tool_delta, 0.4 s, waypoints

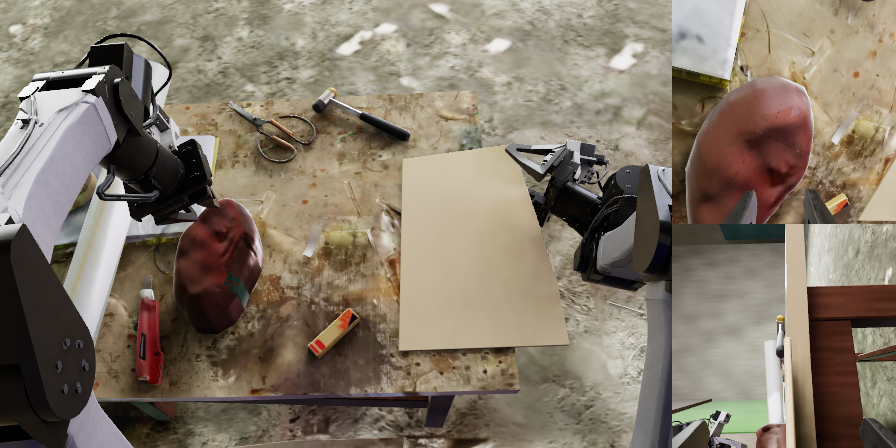R 221 695 537, -74 2 67, 0 100 -2, 92. L -223 564 401, 20 96 19, 92 -25 31, 30. Camera 701, -7 84 54, 100 8 0

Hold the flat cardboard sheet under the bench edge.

R502503505501501500500 L500500500500500500499
